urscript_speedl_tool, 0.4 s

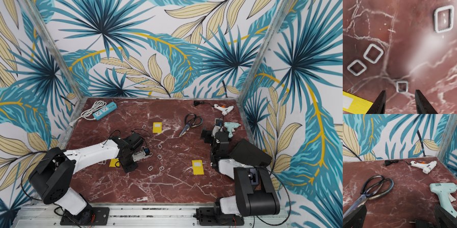R 245 749 512, 8 28 96, 100 2 -8, 92. L -190 849 333, 3 100 4, 50 2 -86, 39. Camera 882, 2 77 63, 100 -2 0

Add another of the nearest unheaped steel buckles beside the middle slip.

speedl(in_tool([0.000, 0.000, 0.000, 0.00, 0.00, 0.00]), a=5) # right
rq_move(0) # right
speedl(in_tool([-0.009, 0.004, 0.023, -0.03, -0.09, 0.01]), a=5) # left
rq_move(146) # left
